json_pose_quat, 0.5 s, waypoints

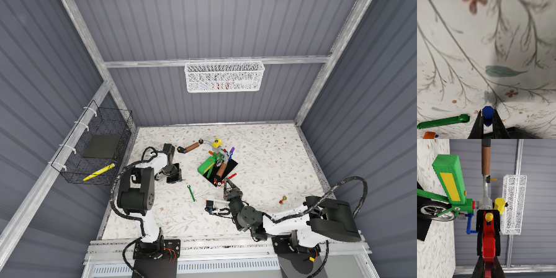R 214 -6 211, 96 26 5, -6 3 100, 7. L 320 229 26, 2 -26 -97, 100 5 1, 11. Camera -118 74 898, 64 -1 -77, -3 -100 -1
{"right": {"position": [0.214, -0.006, 0.211], "rotation": [0.453, 0.408, 0.556, 0.565], "gripper": 0.007}, "left": {"position": [0.320, 0.229, 0.026], "rotation": [0.098, 0.683, 0.719, -0.086], "gripper": 0.011}}

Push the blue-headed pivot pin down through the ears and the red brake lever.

{"right": {"rotation": [0.454, 0.408, 0.556, 0.565], "gripper": 0.000}, "left": {"position": [0.318, 0.229, 0.016], "rotation": [0.093, 0.682, 0.720, -0.089], "gripper": 0.000}}
